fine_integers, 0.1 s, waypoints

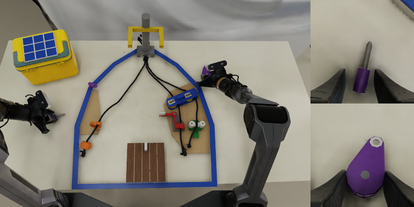R 546 -280 18, 71 21 -67, 27 -96 -1, 42. L 342 395 14, 24 -39 -89, -85 -53 0, 32. Camera 9 14 857, 42 -5 -90, -2 -100 5
54610,-28017,1846,-27351,-3741,-12174,4161,34227,39467,1402,24907,-13751,6052,3192

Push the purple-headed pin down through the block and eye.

54612,-28021,1848,-27283,-3721,-12272,0,34079,39402,1583,24921,-13750,5926,2661
